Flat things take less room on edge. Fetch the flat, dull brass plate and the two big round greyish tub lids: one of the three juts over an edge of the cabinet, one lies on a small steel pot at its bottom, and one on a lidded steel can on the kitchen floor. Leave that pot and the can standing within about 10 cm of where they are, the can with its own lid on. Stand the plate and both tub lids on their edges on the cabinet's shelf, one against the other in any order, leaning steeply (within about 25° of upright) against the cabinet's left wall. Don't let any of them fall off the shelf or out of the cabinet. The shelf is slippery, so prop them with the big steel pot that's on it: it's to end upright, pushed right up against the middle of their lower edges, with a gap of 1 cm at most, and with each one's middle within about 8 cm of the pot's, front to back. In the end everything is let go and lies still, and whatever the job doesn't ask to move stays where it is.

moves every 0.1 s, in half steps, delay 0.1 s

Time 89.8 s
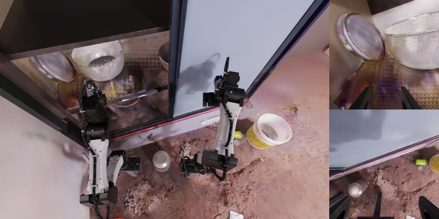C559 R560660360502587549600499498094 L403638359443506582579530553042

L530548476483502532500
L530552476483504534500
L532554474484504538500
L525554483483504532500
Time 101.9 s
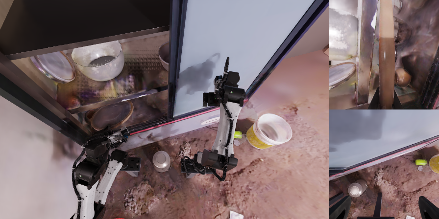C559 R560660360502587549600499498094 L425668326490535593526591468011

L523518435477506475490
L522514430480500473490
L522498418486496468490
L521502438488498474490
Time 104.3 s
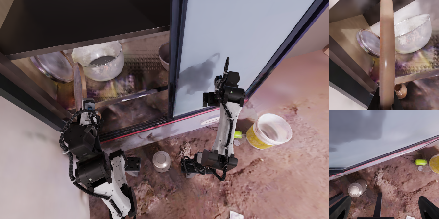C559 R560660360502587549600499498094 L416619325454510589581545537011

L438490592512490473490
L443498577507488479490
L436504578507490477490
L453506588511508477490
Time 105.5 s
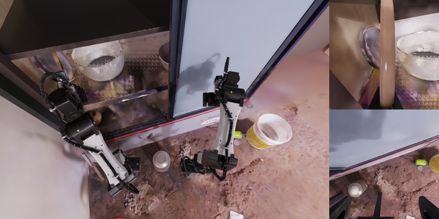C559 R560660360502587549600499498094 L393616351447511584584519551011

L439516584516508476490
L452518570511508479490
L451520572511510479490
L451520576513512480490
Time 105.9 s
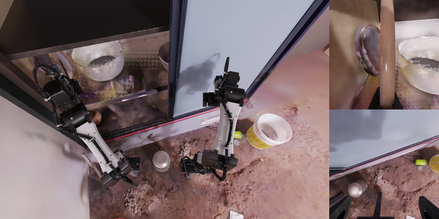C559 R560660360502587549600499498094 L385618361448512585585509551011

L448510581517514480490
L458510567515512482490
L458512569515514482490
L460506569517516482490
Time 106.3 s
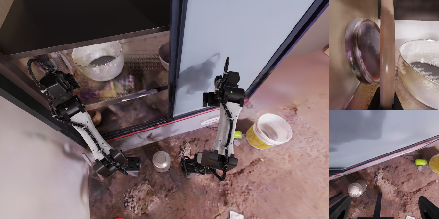C559 R560660360502587549600499498094 L377621371451513586587499550011

L458502571518516484490
L456516579517518482490
L460522579517518482490
L473512559516516488490
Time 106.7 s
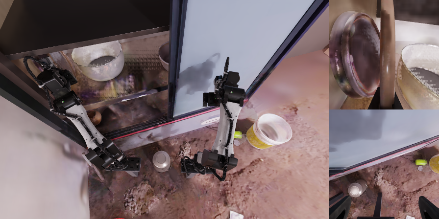C559 R560660360502587549600499498094 L371624381456512589588489546011

L482520542513512492490
L490528529509510495490
L488546529507506497490
L484566530501506496490
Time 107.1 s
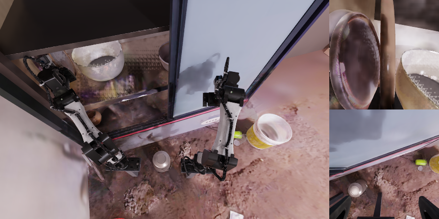C559 R560660360502587549600499498094 L368625386458507591589485542011

L477556523498500498490
L468538514496496501490
L462530509495492503490
L458532508493490503490
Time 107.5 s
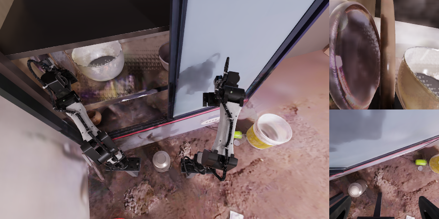C559 R560660360502587549600499498094 L367629387458506591589485542011

L453534505491486505490
L449532503491484505490
L453530501492486503490
L460528500492488503490
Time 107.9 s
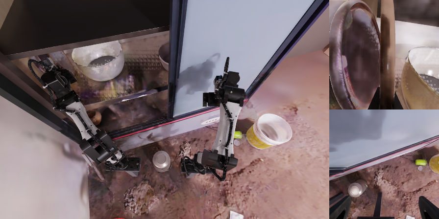C559 R560660360502587549600499498094 L365630388456506590589487545011

L462528499492488501524
L462528499492488501524
L464528499494490501519
L471528504494494499500
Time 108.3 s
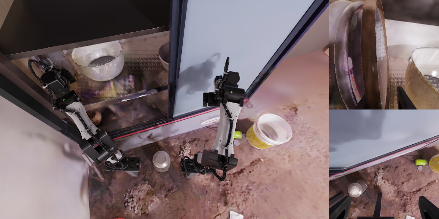C559 R560660360502587549600499498094 L363630387453505588587489548033

L479528507494498497500
L489524507494500497500
L495516503
L498510500
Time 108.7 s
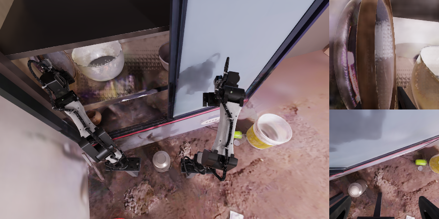C559 R560660360502587549600499498094 L360632388451507587586490550033

L508508485
L516506472
L526506459498494498500
L535502451498490498500
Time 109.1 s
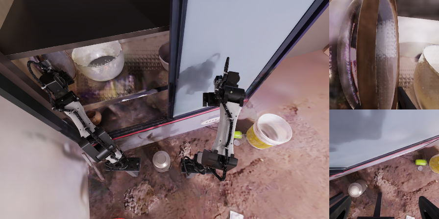C559 R560660360502587549600499498094 L359633386450508586586490551033

L546494450500480498500
L547494452500474498500
L563496452499472496500
L568498449497472493500
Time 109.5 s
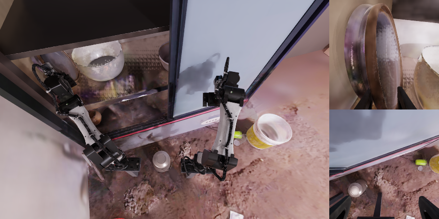C559 R560660360502587549600499498094 L364631380442505581581492558033

L558500450497476493500
L549488442497482493500
L543482437495488491500
L542480443493494489500
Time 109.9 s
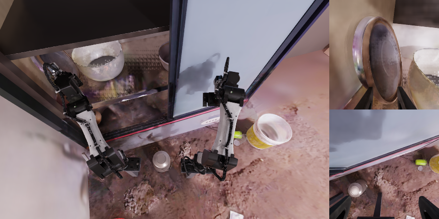C559 R560660360502587549600499498094 L373627373434505575574493567033

L543466452497498492500
L535470465501500494500
L528486476501500494500
L520498485499500494500
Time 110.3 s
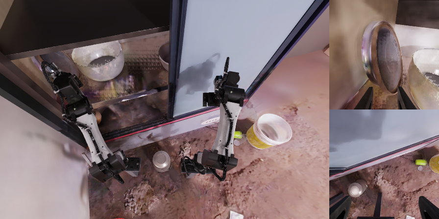C559 R560660360502587549600499498094 L376622368432506573573493568033

L518498488501502494500
L518494488503502494500
L518492488503502494500
L518488488
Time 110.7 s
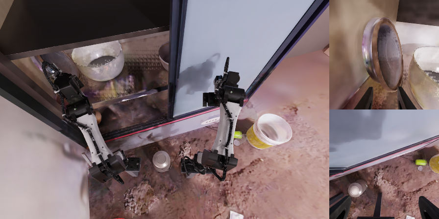C559 R560660360502587549600499498094 L377624368432509573573493568033

L514488490
L507492493
hold
L498504502
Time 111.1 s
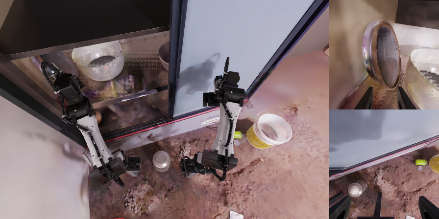C559 R560660360502587549600499498094 L379622367433508574573491568033

L497504504
L497502504
L497502504
L497502504
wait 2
L497502504
hold
L516500514500502500500
L535500525498504500500
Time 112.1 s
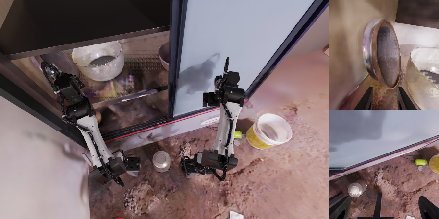C559 R560660360502587549600499498094 L379622367433509574573491568033

L557498536498506500495
L565496538496504499495
L549500525
L545504523494496497494
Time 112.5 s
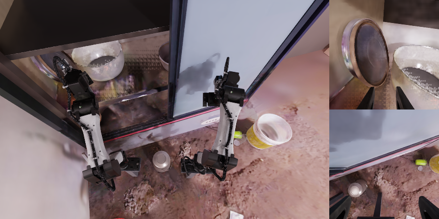C559 R560660360502587549600499498094 L390621374439508579578492562029

L547508523492494497494
L563508529492498497500
L566512532492498499494
L563514529492496499494
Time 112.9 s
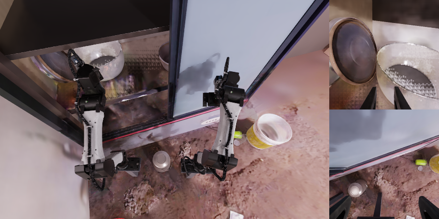C559 R560660360502587549600499498094 L403620381443510581581493558021

L563514529492494499500
L540510518494492499500
L540512520494492499495
L543514524494492499495
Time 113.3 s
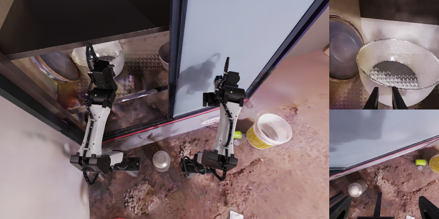C559 R560660360502587549600499498094 L413621386444512582582494557018

L561514537494494499500
L546516529492494501500
L540520530492492501495
L540520532494490501495
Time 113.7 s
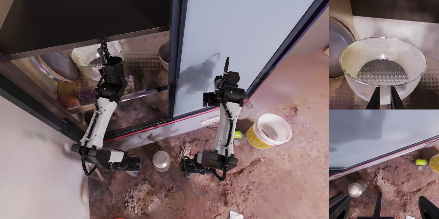C559 R560660360502587549600499498094 L423622392445513582583495556013

L557520542496494501500
L544524533493494503500
L537526538495492503500
L536520542498492502500
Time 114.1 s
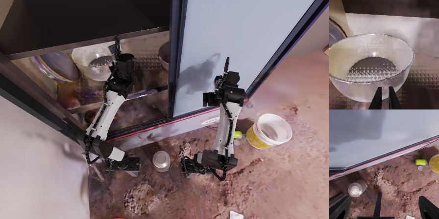C559 R560660360502587549600499498094 L432625399444515582582498557010

L549520553500492502500
L540518544
L532526547500494500500
L525524554502492500500
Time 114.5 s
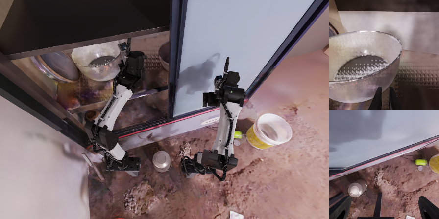C559 R560660360502587549600499498094 L439629407443516581582501558010

L529524567502492498500
L525524554502492500500
L522532556500494500500
L516534559502492500500
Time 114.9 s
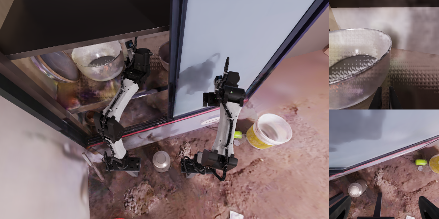C559 R560660360502587549600499498094 L443633416441516579580502559010

L516534573504492499500
L510532558502492500500
L500538559500492500500
L491536561502490500500
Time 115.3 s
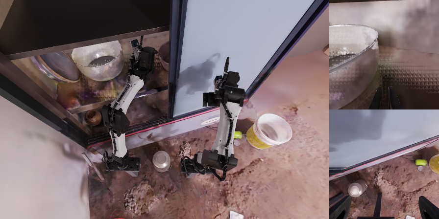C559 R560660360502587549600499498094 L447639426440517579580502560010

L484536572504490501500
L480536558502490500500
L471536548498490502500
L466524540500492502500
